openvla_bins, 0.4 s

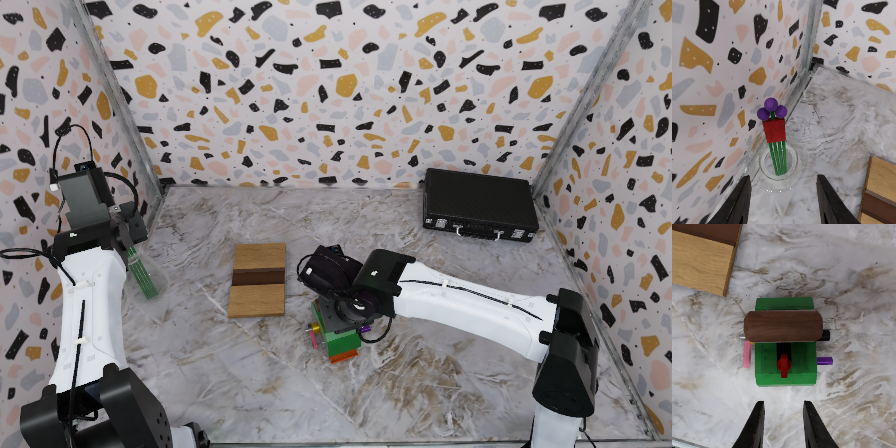R 12 170 767, -15 32 94, 95 -22 23, 28. L -416 4 752, -42 -13 90, 87 -35 35, 49. Camera 848, 3 -66 -75

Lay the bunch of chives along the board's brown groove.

128 129 129 128 129 127 74 124 144 153 128 128 129 129
